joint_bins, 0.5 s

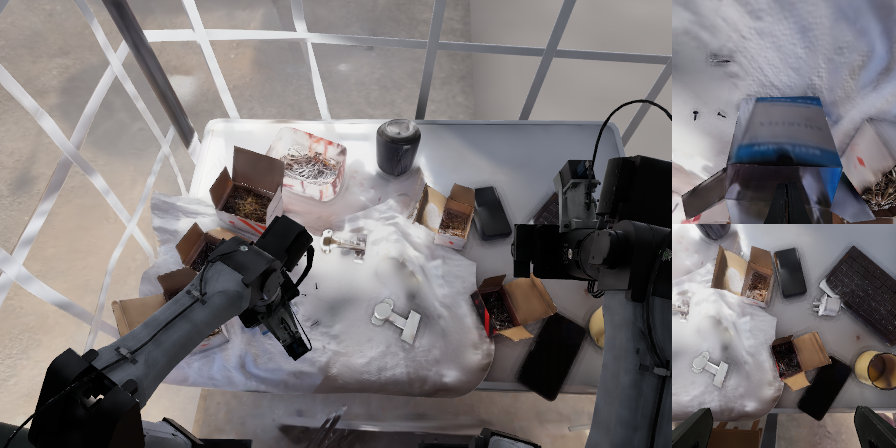R joints -14 77 97 -84 -5 -11, 272 -301 303, 45 -2 -89, -2 -100 1, 92. L joints -32 89 65 -62 -9 112, 255 123 101, 14 9 -98, -59 81 -1, 4. Camera -6 -19 903, 47 2 -88, 2 -100 -2

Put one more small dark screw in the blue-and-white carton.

128 128 128 128 128 128 255 128 130 122 136 128 128 46
